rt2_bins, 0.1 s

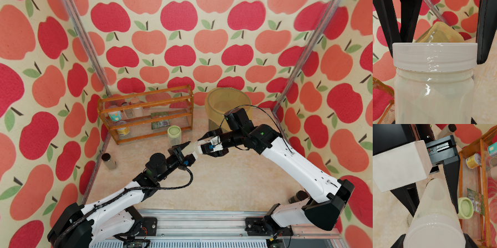R 238 1 309, 16 76 -63, 77 30 56, 54. L 258 50 258, 68 -73 -4, -56 -48 -67, 54. Camera -134 72 883, 65 0 -76, 0 -100 0

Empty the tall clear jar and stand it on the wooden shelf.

0 126 124 133 129 127 129 152 128 128 128 128 128 128 159
